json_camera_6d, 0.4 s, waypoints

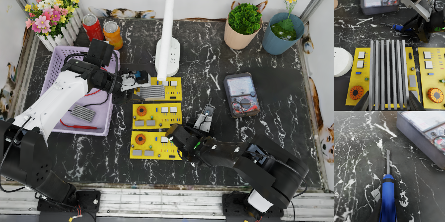R 134 38 927, 28 -51 81, 93 35 -10, 17. L -83 -60 810, 71 21 67, 1 95 -31, 44. Camera 895, 2 -35 -94
{"right": {"position": [0.134, 0.038, 0.927], "rotation": [0.238, -0.785, -0.573, 0.931, 0.353, -0.097], "gripper": 0.017}, "left": {"position": [-0.083, -0.060, 0.810], "rotation": [0.706, -0.231, -0.670, 0.014, 0.950, -0.313], "gripper": 0.044}}

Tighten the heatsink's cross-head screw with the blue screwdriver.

{"right": {"position": [0.122, 0.049, 0.929], "rotation": [0.186, -0.834, -0.520, 0.956, 0.276, -0.101], "gripper": 0.000}, "left": {"position": [-0.100, -0.050, 0.832], "rotation": [0.784, -0.218, -0.581, -0.006, 0.934, -0.358], "gripper": 0.000}}
